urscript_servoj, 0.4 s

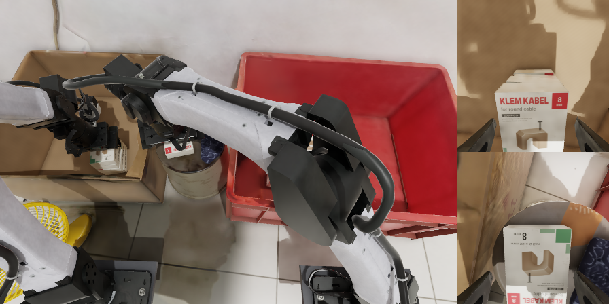R joints 54 135 118 -61 10 38, 322 138 224, 26 8 -96, 25 -97 -1, 84. L joints 19 118 60 -22 3 8, 350 370 105, 18 2 -98, 17 -99 2, 83. Camera 46 6 730, 43 1 -90, 3 -100 0
servoj([0.9445, 2.3581, 2.0637, -1.0643, 0.1713, 0.6716]) # right
rq_move(22) # right
servoj([0.3241, 2.0589, 1.0473, -0.3914, 0.0472, 0.1463]) # left
rq_move(24) # left

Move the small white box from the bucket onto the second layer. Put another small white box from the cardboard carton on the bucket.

servoj([0.9437, 2.3604, 2.0184, -1.0454, 0.1747, 0.6702]) # right
rq_move(21) # right
servoj([0.3212, 2.0752, 1.0401, -0.3846, 0.0289, 0.1115]) # left
rq_move(22) # left
